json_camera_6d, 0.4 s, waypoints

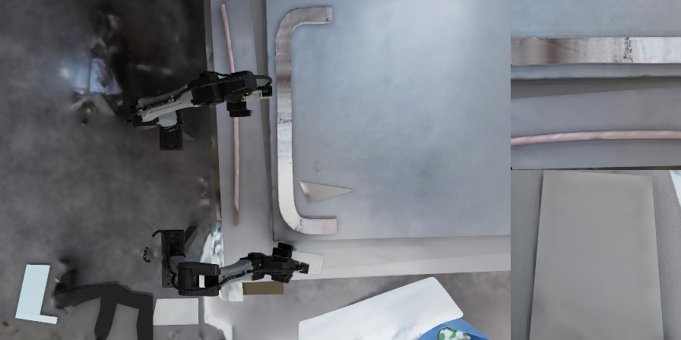R 132 335 1982, 58 9 81, -14 99 -1, 93. L -19 -229 1692, 45 -2 89, 2 100 2, 93. Camera 2000, 3 0 -100
{"right": {"position": [0.132, 0.335, 1.982], "rotation": [0.806, 0.104, -0.583, -0.138, 0.990, -0.015], "gripper": 0.093}, "left": {"position": [-0.019, -0.229, 1.692], "rotation": [0.892, -0.013, -0.451, 0.023, 1.000, 0.016], "gripper": 0.093}}

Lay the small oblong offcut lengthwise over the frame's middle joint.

{"right": {"position": [0.136, 0.335, 1.991], "rotation": [0.789, 0.115, -0.603, -0.148, 0.989, -0.004], "gripper": 0.093}, "left": {"position": [-0.019, -0.230, 1.692], "rotation": [0.892, -0.013, -0.451, 0.023, 1.000, 0.016], "gripper": 0.092}}
